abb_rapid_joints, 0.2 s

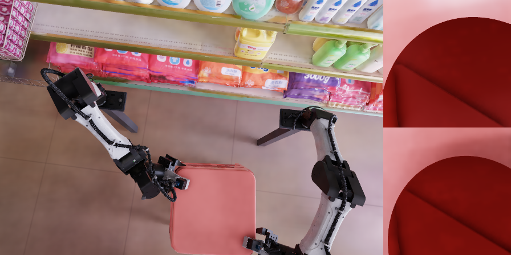R joints 169 144 121 -61 45 90, -471 -203 211, 6 71 -70, 97 -20 -12, 73. L joints -138 109 62 -8 -31 -21, -268 61 215, -1 -71 -70, -96 21 -19, 75. Camera -273 24 1147, 20 1 -98, 11 -99 1
T_ROB_R: MoveAbsJ [168.7,143.7,121.5,-61.0,45.5,90.0], vmax, fine, tool0;
T_ROB_R: g_MoveTo 72.5;
T_ROB_L: MoveAbsJ [-137.9,108.7,61.7,-8.5,-31.3,-21.2], vmax, fine, tool0;
T_ROB_L: g_MoveTo 74.5;

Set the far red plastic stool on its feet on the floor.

T_ROB_R: MoveAbsJ [168.1,136.6,124.2,-67.3,45.7,88.2], vmax, fine, tool0;
T_ROB_R: g_MoveTo 31.8;
T_ROB_L: MoveAbsJ [-137.3,100.0,66.4,-20.8,-29.6,-22.5], vmax, fine, tool0;
T_ROB_L: g_MoveTo 34.0;
